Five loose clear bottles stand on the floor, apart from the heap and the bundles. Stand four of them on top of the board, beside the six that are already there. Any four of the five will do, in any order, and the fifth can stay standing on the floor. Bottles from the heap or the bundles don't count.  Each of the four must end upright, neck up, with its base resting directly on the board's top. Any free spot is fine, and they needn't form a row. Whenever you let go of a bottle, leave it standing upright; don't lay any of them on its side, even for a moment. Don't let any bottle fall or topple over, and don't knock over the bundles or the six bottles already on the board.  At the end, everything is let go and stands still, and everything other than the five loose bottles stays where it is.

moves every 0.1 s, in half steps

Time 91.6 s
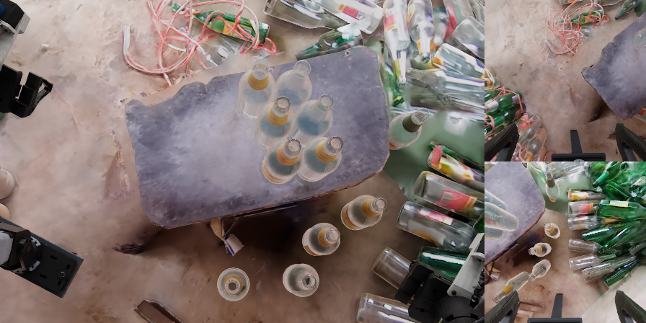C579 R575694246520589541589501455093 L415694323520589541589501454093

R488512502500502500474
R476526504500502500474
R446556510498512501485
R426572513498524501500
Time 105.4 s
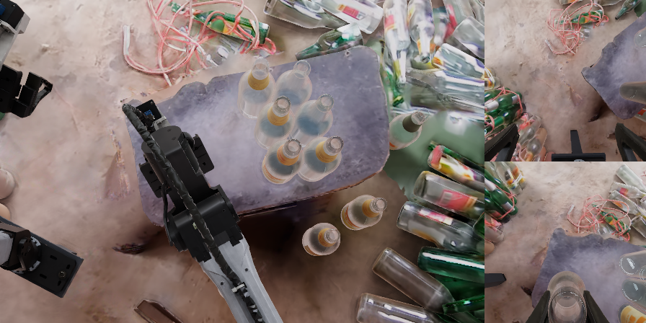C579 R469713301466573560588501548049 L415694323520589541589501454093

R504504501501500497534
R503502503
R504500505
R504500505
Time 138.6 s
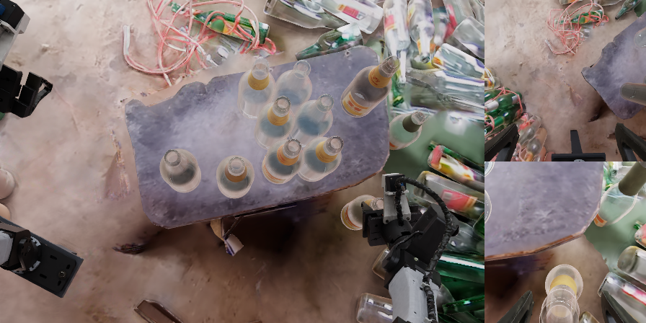C579 R573770283492578563599501512067 L415694323520589541589501454093

R499502498500500500460
R499500498500500500460
R499500498500500500460
R499500498500500500472
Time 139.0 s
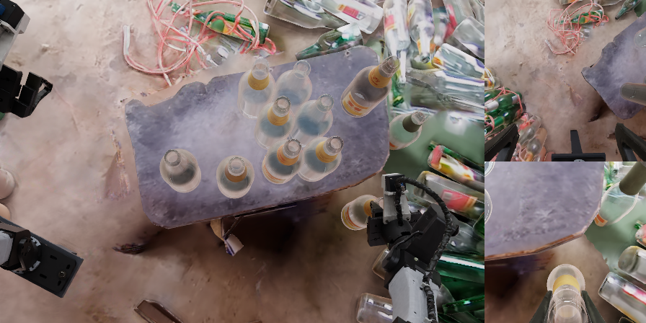C579 R572770283491578562599501512028 L415694323520589541589501454093

R499500498500500500473
R499500498500500500473
R500488494
R501476489
R503450478
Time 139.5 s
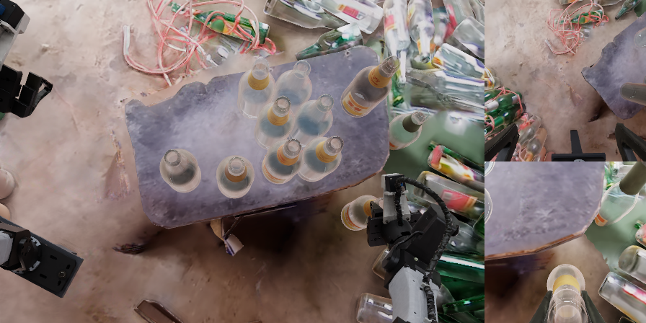C579 R572770282491578562599502512028 L415694323520589541589501454093

R502424468502502499490
R505416471
R511414483511502494490
R510436499513498494490
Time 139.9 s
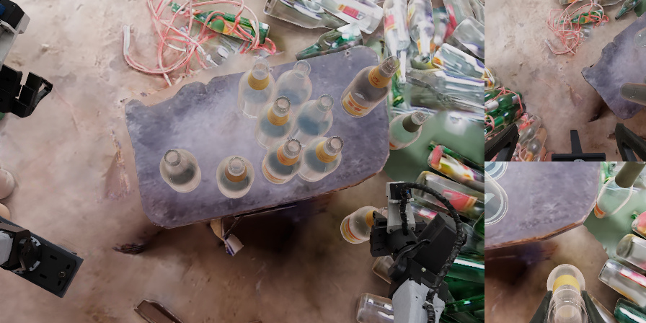C579 R572763277491580559599504510028 L415694323520589541589501454093

R508456506511498494490
R508464510511496496490
R512462515513498494490
R513458519516498492490
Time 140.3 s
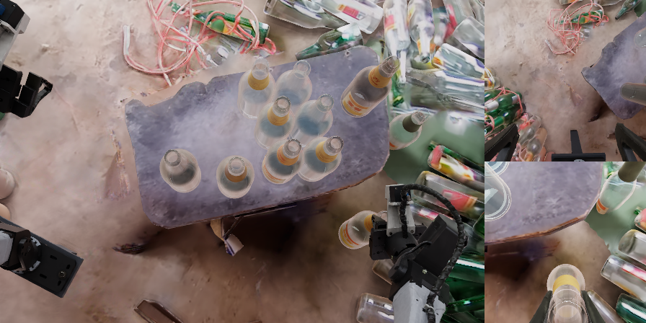C579 R571763275490582557599505510028 L415694323520589541589501454093

R513458521516498492490
R513458521516498492490
R511464519514498493490
R508474518513496495490
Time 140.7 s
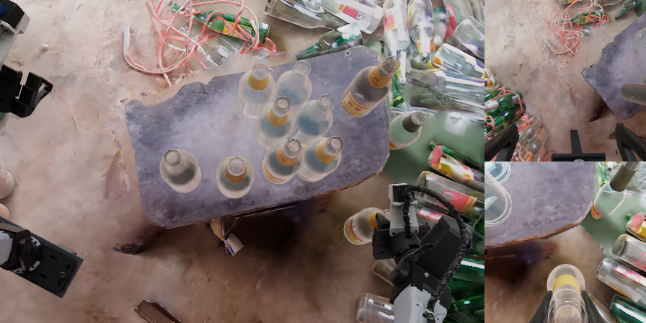C579 R572759276493580560599502510028 L415694323520589541589501454093

R503484516510496499490
R502490512506498500490
R501494508
R499498504
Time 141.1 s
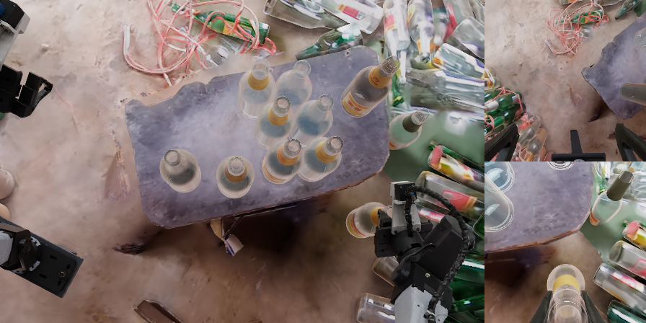C579 R573758277492577563599501511028 L415694323520589541589501454093

hold
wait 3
R500484494
R502466489
R504418482501506502490
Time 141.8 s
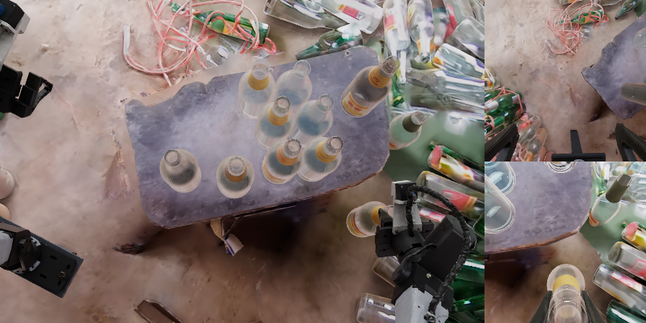C579 R573755277492577563599501511028 L415694323520589541589501454093

R505374477501508502490
R504340480501512504490
R499328484500512506490
R489350491495514510490
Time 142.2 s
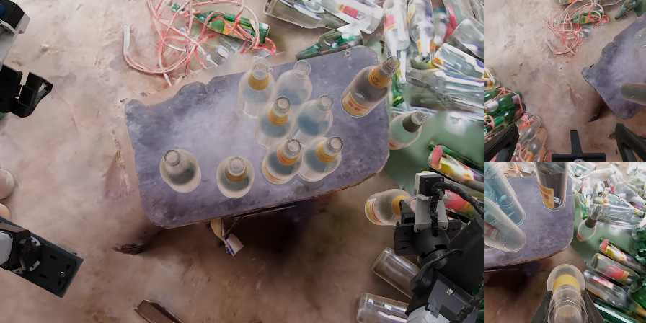C579 R576726279498571570600496507028 L415694323520589541589501454093

R480378496488514515490
R470418519484512516490
R465442540484512516490
R465478578484510514490
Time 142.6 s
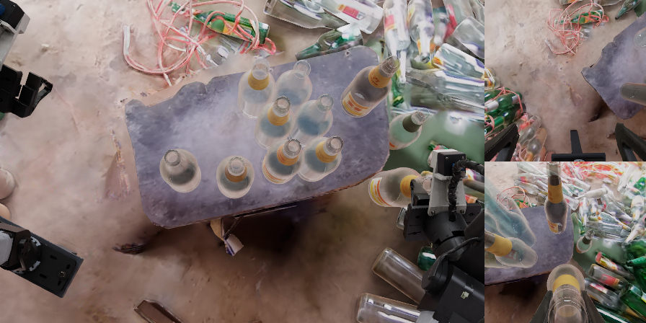C579 R572705285498569572600498505028 L415694323520589541589501454093

R471504605483512512490
R477526612484514510490
R481536610489516506490
R493546578492516503490
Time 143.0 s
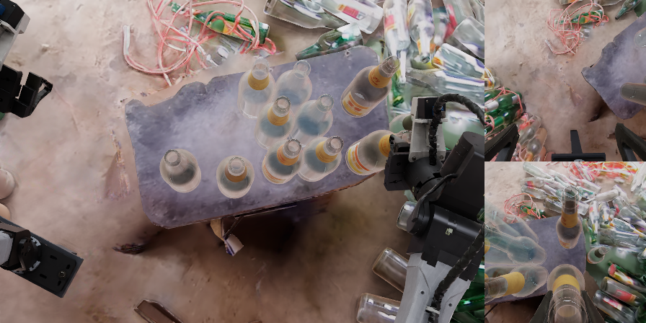C579 R565706303493572569600505505028 L415694323520589541589501454093

R503552558496516499490
R514550535497514497490
R519550523500512494490
R522554514498510494490
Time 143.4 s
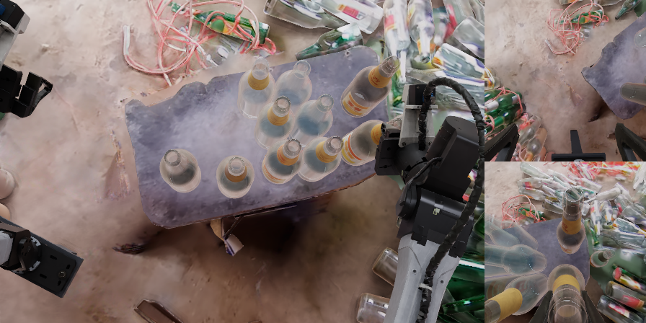C579 R564711307494573569600505503028 L415694323520589541589501454093

R518556509496510495490
R515538507496508495490
R516526509498508494490
R514518510500508494490
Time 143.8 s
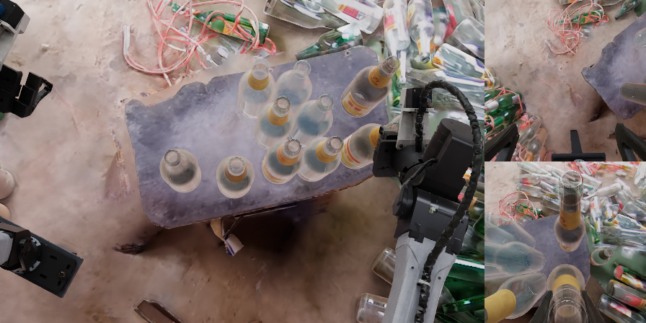C579 R564714307495573568600505502028 L415694323520589541589501454093

R513520508498508494490
R513522506499508496490
R512524504497506497490
R510522505497506497490
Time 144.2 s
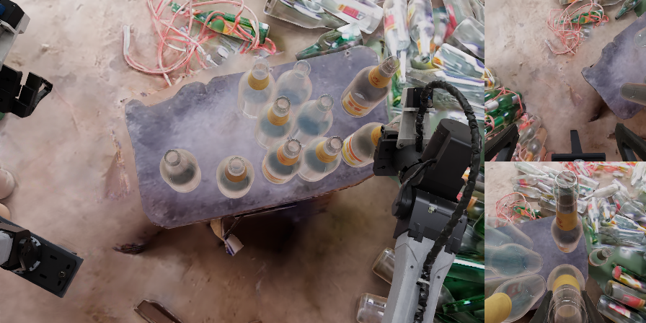C579 R565715308497573568600504500028 L415694323520589541589501454093

R508516504
R504510505
R501508502
R500504500
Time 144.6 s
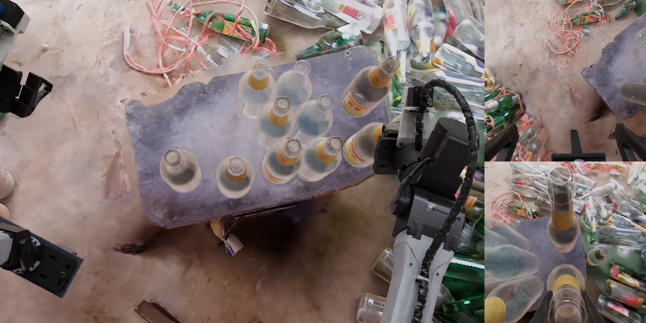C579 R566716308499573568600503498028 L415694323520589541589501454093

R500504500
R500504500
R500504500
R500504500
R500504500
R499504498
R499504498
R499504498
hold
R499504498498498501540
R499504498498498501540
R499504498498500501534
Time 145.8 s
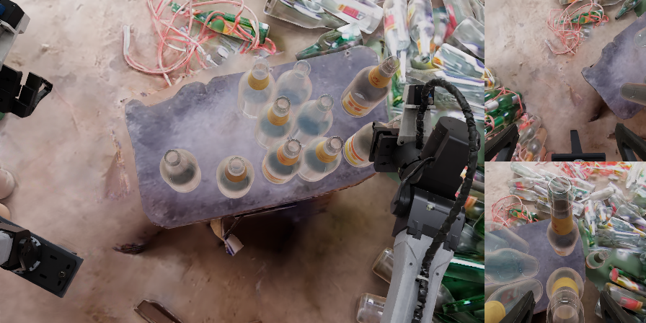C579 R566715310499571570600503498066 L415694323520589541589501454093

R497510491494500502500
R496514489492500503500
R496512489492500503500
R497512491492500503500
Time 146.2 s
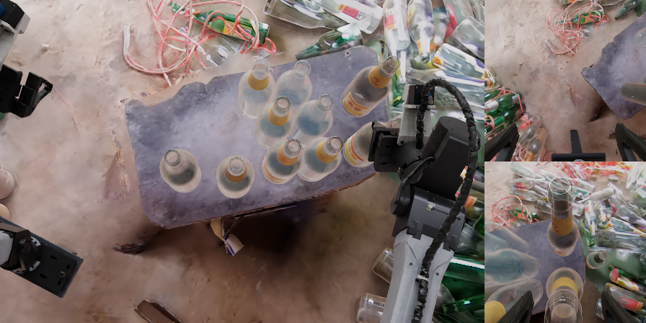C579 R566715309499572570600503498067 L415694323520589541589501454093

R498502482492500503500
R498492477
R496482453496502499500
R492470429497502497500
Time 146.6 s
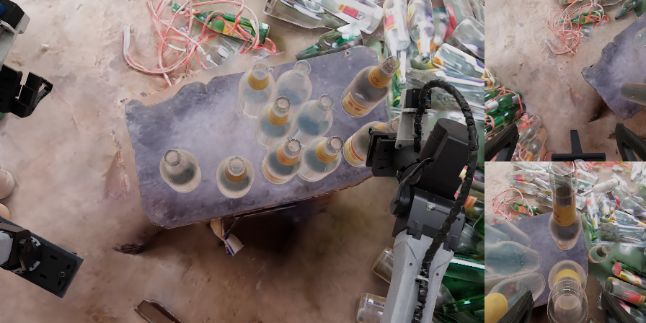C579 R565717306498575566600504499067 L415694323520589541589501454093

R478460393496500495500
R470452369496500493500
R468458376497500492500
R470472388496500493500
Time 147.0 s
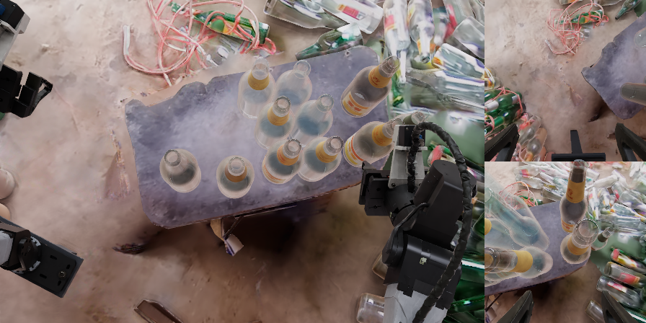C579 R559709289498575566600502500067 L415694323520589541589501454093

R480490418494502496500
R489502438492502496500
R497508461494502496500
R502506474495502498500
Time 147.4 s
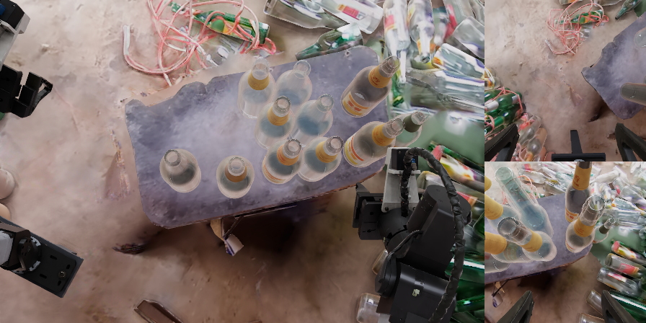C579 R557708282498576565600502500067 L415694323520589541589501454093

R504504482
R505500484
R506498485
R506498485
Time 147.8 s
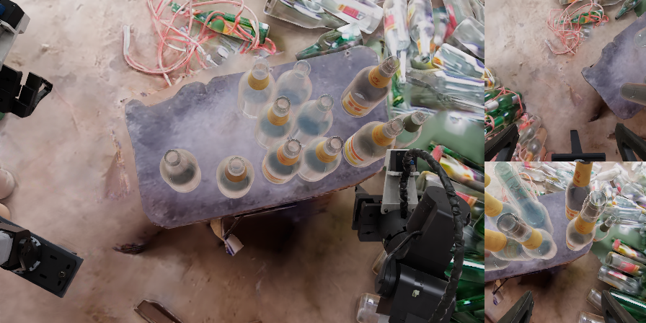C579 R557709281498577564600502500067 L415694323520589541589501454093

R504498488
R503498490
R502500495
hold
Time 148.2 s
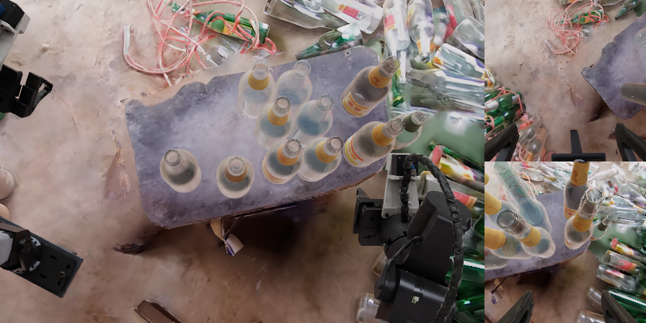C579 R557708280500577564600501499067 L415694323520589541589501454093

hold
hold
hold
hold
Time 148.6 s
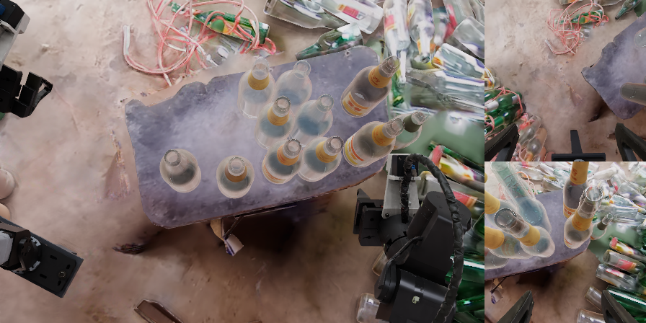C579 R557709279500577564600501499067 L415694323520589541589501454093

hold
hold
hold
hold
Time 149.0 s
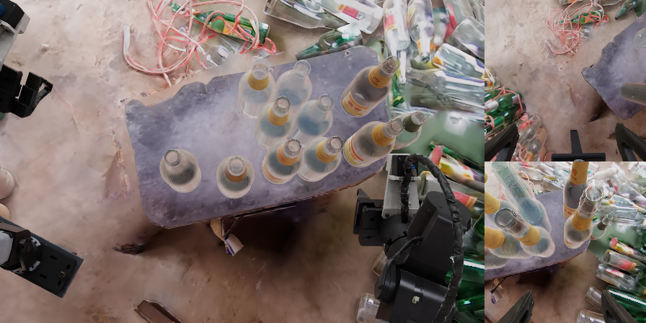C579 R557709279500577564600501499067 L415694323520589541589501454093

hold
hold
hold
hold
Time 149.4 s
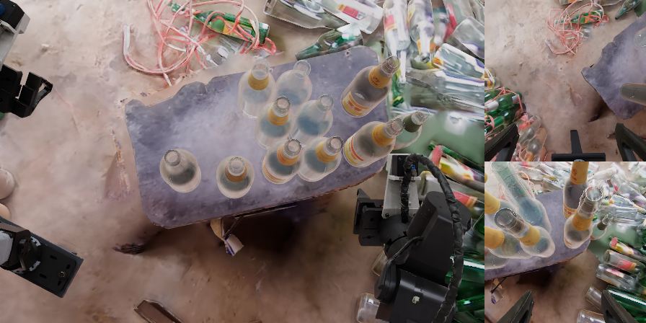C579 R557709279500577564600501499067 L415694323520589541589501454093

done
